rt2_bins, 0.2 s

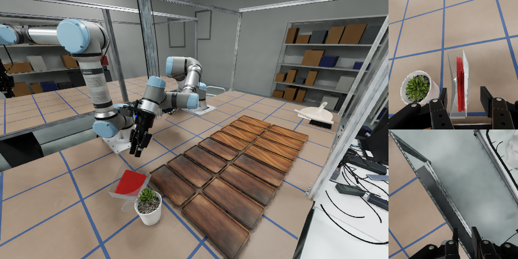R -286 -799 349, 0 -1 -100, -86 50 -1, 22. L 439 -504 199, 21 -57 -79, -97 0 -25, 48. Camera 958 -691 592, -61 62 -50, 72 70 0

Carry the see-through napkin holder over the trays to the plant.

1 128 128 128 128 128 128 190 128 128 128 128 128 128 116
